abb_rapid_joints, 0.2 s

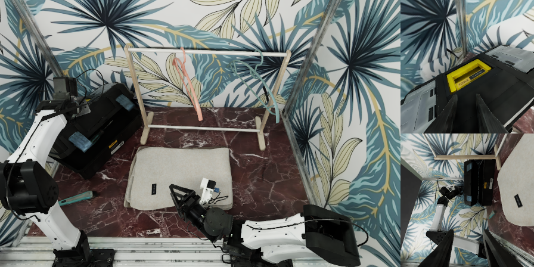R joints 76 62 13 51 30 88, 160 -10 213, 69 73 2, 2 1 -100, 48. L joints 5 102 99 -39 -20 -17, 489 403 263, 66 40 -64, 51 -86 -2, 31. Camera -144 -86 884, 63 -1 -77, 0 -100 1
T_ROB_R: MoveAbsJ [76.4,61.9,13.0,51.1,29.7,87.5], vmax, fine, tool0;
T_ROB_R: g_MoveTo 47.8;
T_ROB_L: MoveAbsJ [4.6,101.7,98.8,-39.2,-20.4,-16.7], vmax, fine, tool0;
T_ROB_L: g_MoveTo 31.3;

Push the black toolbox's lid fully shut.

T_ROB_R: g_MoveTo 48.0;
T_ROB_L: MoveAbsJ [0.6,97.2,89.0,-36.1,-22.5,-20.6], vmax, fine, tool0;
T_ROB_L: g_MoveTo 30.9;
